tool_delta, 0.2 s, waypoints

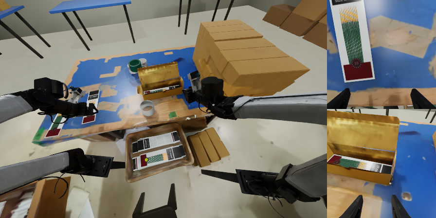R 119 399 373, -38 43 82, 91 0 42, 43. L -449 438 257, -6 93 35, 99 2 11, 90. Camera 528, -4 85 52, 100 4 0

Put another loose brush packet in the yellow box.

R500500500500500500499 L494474515503508487505
